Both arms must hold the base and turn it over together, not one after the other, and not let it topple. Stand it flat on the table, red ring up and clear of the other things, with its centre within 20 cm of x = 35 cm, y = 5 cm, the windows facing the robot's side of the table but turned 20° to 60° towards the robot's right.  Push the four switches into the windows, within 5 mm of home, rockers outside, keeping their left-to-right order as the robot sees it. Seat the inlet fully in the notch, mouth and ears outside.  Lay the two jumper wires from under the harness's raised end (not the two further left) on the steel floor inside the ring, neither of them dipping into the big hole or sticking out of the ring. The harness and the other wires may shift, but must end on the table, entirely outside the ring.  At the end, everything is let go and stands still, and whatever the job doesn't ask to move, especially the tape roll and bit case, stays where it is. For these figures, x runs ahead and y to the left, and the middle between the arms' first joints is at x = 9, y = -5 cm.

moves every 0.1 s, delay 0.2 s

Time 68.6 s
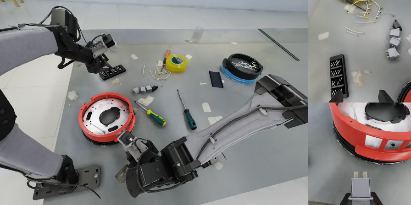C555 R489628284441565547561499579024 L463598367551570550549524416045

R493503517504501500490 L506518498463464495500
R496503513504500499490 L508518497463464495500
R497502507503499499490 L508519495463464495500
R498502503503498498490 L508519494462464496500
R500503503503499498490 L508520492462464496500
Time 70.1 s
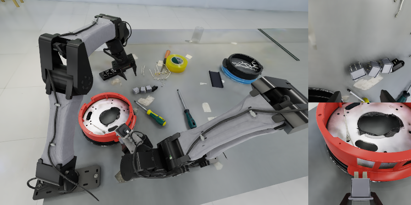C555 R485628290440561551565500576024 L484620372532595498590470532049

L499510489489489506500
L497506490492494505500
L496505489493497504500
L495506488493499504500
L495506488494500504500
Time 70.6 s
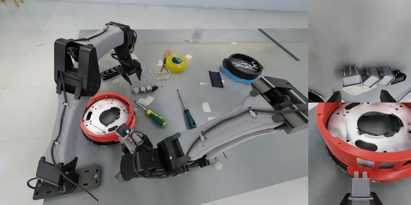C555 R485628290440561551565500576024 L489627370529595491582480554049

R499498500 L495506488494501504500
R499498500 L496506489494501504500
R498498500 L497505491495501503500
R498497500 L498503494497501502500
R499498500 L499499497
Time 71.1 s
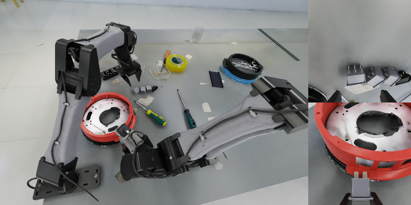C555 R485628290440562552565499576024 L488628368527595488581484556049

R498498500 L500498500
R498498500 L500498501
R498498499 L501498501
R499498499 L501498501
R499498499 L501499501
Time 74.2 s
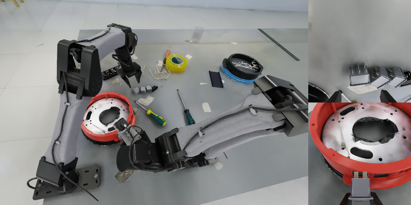C555 R483626294442562553567499574024 L488629367526596486582487556049

R498502498
hold
hold
hold
hold
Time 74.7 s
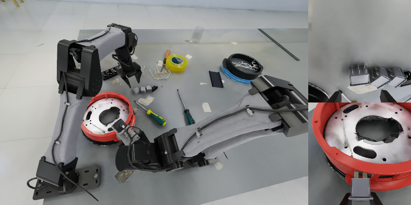C555 R482627293441562551565499576024 L488629367526596486582487556049

hold
R502501500
R502501500
R502501500
R502501500
R502501500
R502501500
R502501500
R502501501
R502501501
R502501501
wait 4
R498499502
R496498504500501500490
R495498505
R495498504
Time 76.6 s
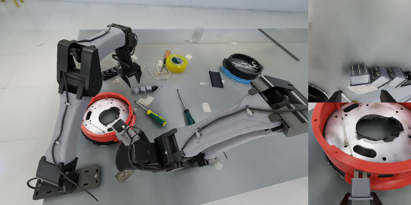C555 R482627293441563551565500576024 L488629367526596485582487556049

R494498501
R495498501
R495498501
R495498501
R495498500
R495498500
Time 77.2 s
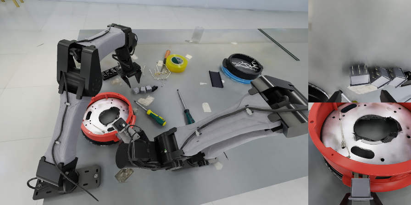C555 R482628294442563551566500575024 L488629367526596485582487556049

R496498500
R497498500
R498498500
R498498500
R499498499
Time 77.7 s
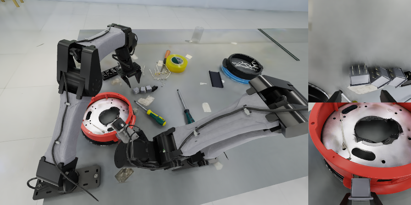C555 R481628294442563552566500575024 L488629367526596485582487556049

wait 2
R500501500
R501503502
R501503501
R501503501
R501503500
R501503501
R501503501
R501503501
R502503500
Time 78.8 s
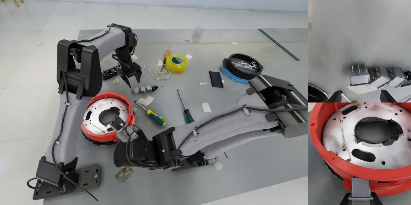C555 R481627295442563551566500575024 L488629367526596485582487556049

R502503500
R503503500
R503503500
R503503500
R503502500
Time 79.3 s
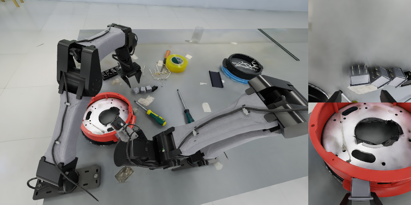C555 R481627295441562551566501575024 L488629367526596485582487556049

R503502500
R503502500
R503502500
R503502500
R503502501
R503502501
R503502500
R503502500
R502502500
R503502501
R502502501
R502502501
R502502500
R500501500500501498490
R499500501
R497499502
R496498503499502498490
R495498503499503497490
R492497505498503497490
R492498504498503498490
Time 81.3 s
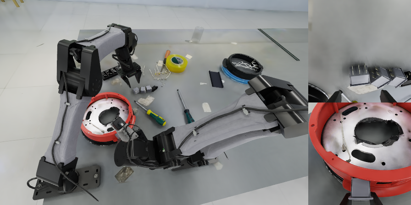C555 R481627295441562551566500575024 L488629367526596485582487556049

R493498503498502500490
R494498501
R494498500
R494498500
R494498500
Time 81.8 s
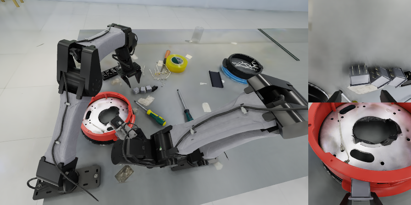C555 R480627296444564552567499574024 L488629367526596485582487556049

R494498500
R495499500
R496499499
R497499499
R497499498
R498499498
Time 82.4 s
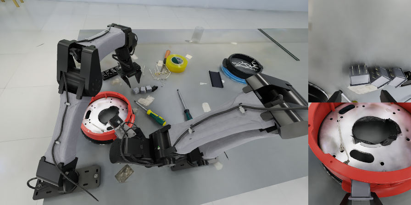C555 R480627296445564553568498573024 L488629367526596485582487556049

R498499499
R498499499
R499499499
R497498502
R496497505
R496498504
R497498503
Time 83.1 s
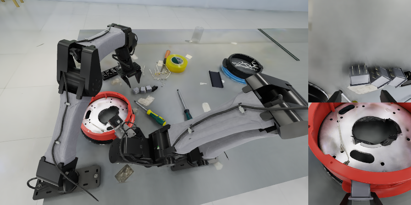C555 R479627297445565552568500573024 L488629367526596485582487556049

R498499501
R498498501
R498499501
R498498501
R498498501
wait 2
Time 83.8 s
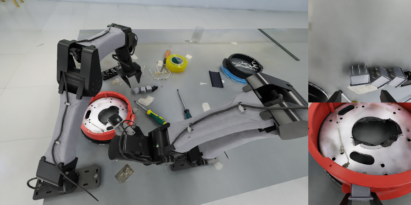C555 R479627297445565552568500573024 L488629367526596485582487556049

hold
hold
hold
R499498500
hold
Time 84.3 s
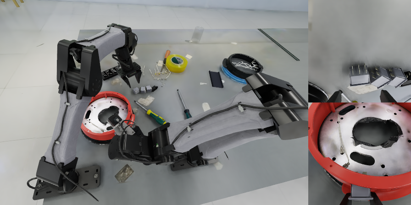C555 R479627297444565551568499574024 L488629367525596485582487556049

R499498500
hold
R499498500
R499498500
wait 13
R500499501500500500514 L498503501500498500490
R500499501500500500512 L496506502500497500490
R500499501500500500510 L497508502500497500494
L499509504501497499500
R503500497 L499508505502497499500
R504500495 L500506505502497499500
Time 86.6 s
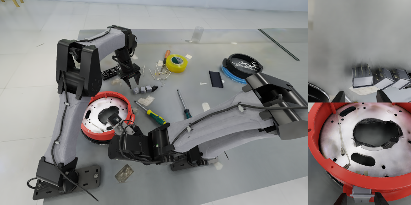C555 R478627297444565551568500574036 L488630366525596484582488556040

R505500494 L500504506502497499500
R507502494 L500502506502497499500
R509504494 L500501505
R511507495 L500500504
R511507496 L500500504
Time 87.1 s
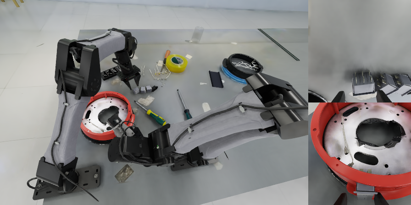C555 R478626296443564551567501574036 L488633366525596485582487556040

R511508498501501497500 L500500504
R511508500501501496500 L500500503
R511509500501500496500 L499500502
R511509501501500496500
R511509501501500496500
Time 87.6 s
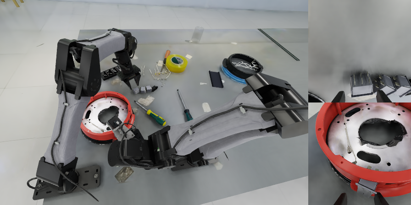C555 R478626294442563551567503574036 L488633366526596486581486557040

R509506500501500497500
R506503500
R504502501
R503502501
R502502501
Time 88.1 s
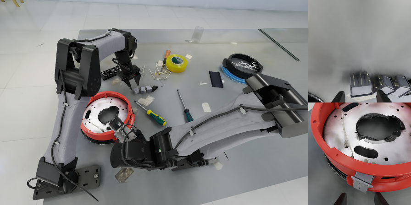C555 R480628294443564551567501574036 L488633367526596487581486558040

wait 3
L501503500
L501507500
L501507500
L502507501
L503507501
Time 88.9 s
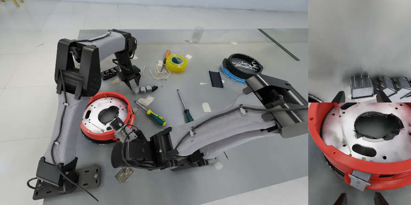C555 R481628294444565551567500574036 L488634366526596486581487558040

L503507501
L502508500
L503508501
L503506501
L503503501
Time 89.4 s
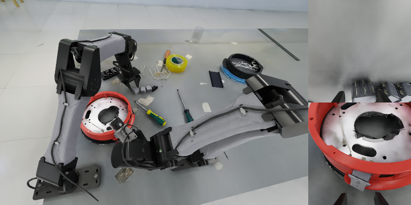C555 R481628294444565551567500574036 L488636366526596486580487558040

L503502501
L503502500
L503502500
L502501500
L502501500
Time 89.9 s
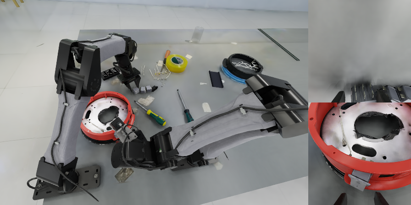C555 R481628294444565551567500574036 L488637366526596487580486558040

L502501500
L502501500
L502501500
L502501500
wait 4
R500498500500500500471 L501502499
R500496500500500500471 L502502497
R498496502500500500487 L502502497500500501477
R497496504 L501502497499500501478
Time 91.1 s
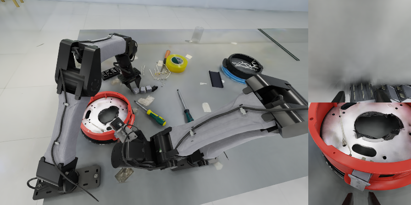C555 R481628294444565551567500574012 L489637366526596487580486558040

R494497507 L500502497499500501488
R492496509 L498501498499500501491
R490496507 L498501498499500501491
R487497503499497500500 L498501498499500501491
R486497500498496501500 L497500499
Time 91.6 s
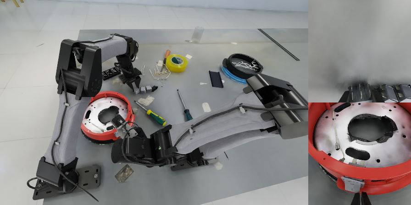C555 R481628298446565554570498572003 L490637366526596487580486558027

R486497499498496501500 L497498500
R487496498498496501500 L496493501
R487496497498496501500 L495489502
R487496495498496501500 L494485501501500500490
R488496495498497502500 L493484499502500499490
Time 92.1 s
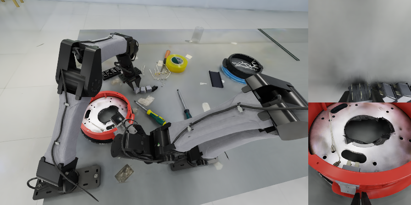C555 R481628300447565554570497572003 L490636367527596488580485558027

R492491489498497502500 L490474497508496498490
R497486483498497502500 L489460497515492496490
R512478490494495503500 L483446501526486492490
R527472499491494504500 L478438512536481487490
R539472529485491505500 L466448515540477482490
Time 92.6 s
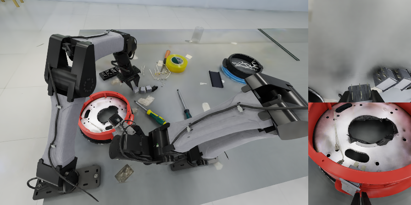C555 R480627297445565552567498574003 L488629363528596493578481559027

R550488550482485500500 L458458520541475478490
R553504557480478496534 L459467521542475476490
R544508542477466497534 L465467521543477475490
R529499529474458503518 L493466509542481475490
R520482533474456512500 L516461498540484476490
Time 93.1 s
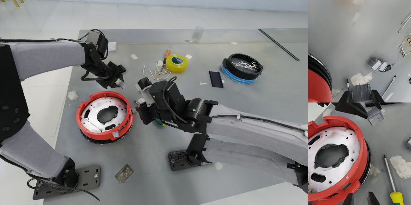C555 R499614323442566547573517567028 L473617356540583537552445566027

R494474522482463516500 L534461493535489479490
R467474500488468516500 L542463492529491483490
R456476480493476514500 L532465502524491487490
R463482483493486510500 L519470506519490490490
R479491485493493506500 L505474512515490493490
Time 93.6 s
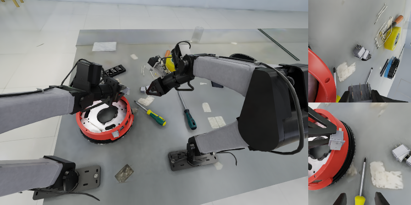C555 R506613343432572513552535578037 L479615346550560563530420553027

R487494487493496505500 L498477513513492495490
R492495490494498504500 L495479513511494497490
R493495491494498504500 L496482511510495498490
R493495491494498504500 L496483510509496498490
R493495491494498504500 L497484509509496498490
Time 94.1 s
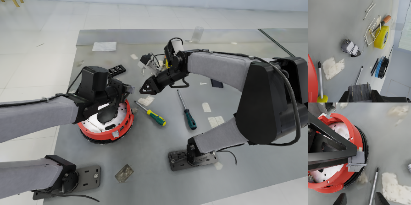C555 R499610342428569505541537583037 L485612345550551570521414547027

R494496491494499504500 L498485508508497498490
R497497493495499502500 L498488506507498499490
R499499495496500501500 L500492504505499499490
R500500497 L500496502
R500501498
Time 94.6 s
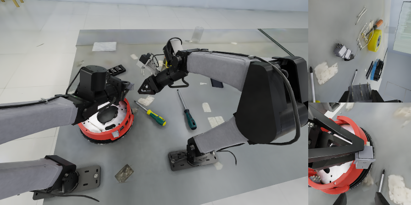C555 R497608340426567501539542582037 L484609347548545575518411542027

hold
hold
L500502499
L500502499
L500502499
L500502499
L500502499
L500502499
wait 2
R497502503499500501500
R493502506497499502500
R488503510494499504500
R484500514493499506500
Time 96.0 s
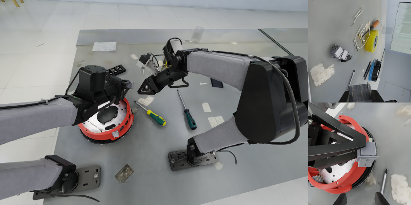C555 R497609339426567500539544581037 L484608348548543576518410540027

R485496513495499507500
R485493511497500507500
R486492510499500506500
R486493510500500506500
R488493510501499505500
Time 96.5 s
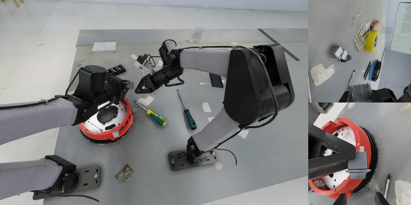C555 R493611342424564493537553576037 L484608348548543576518410540027

R489494510501500504500
R488493510502500504500
R487493510502500504500
R490494509502500503500
R492494509502500503500
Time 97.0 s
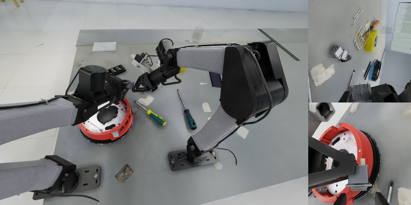C555 R490611343422563492536555575037 L484608348548543576518410540027

R495494508502500503500
R495495507503500503500
R495495506503499503500
R496495506503499503500
R496496505
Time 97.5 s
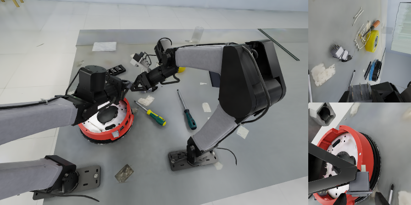C555 R489611344422562492536555575037 L484608348548544576518410540027

R497497504
R499498502
hold
hold
hold
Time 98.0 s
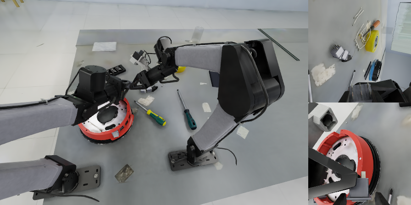C555 R488610345421560493535555576037 L484608348548544576518410540027

R500500500500500500463
R500500500500500500463
R501500501500500499477
R501500501500500499477
R501500501500500499477 L501500500500500500515
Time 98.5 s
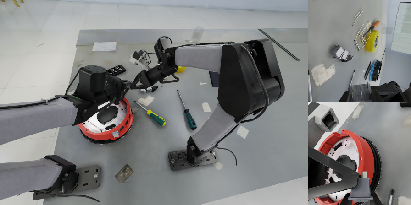C555 R488609345420560492534555576024 L484608348548544576518410540027

L501500500500501500515
L501500500500501500512
R502503499
R510505495502501498490 L494499501
R518506491505501498490 L487498502
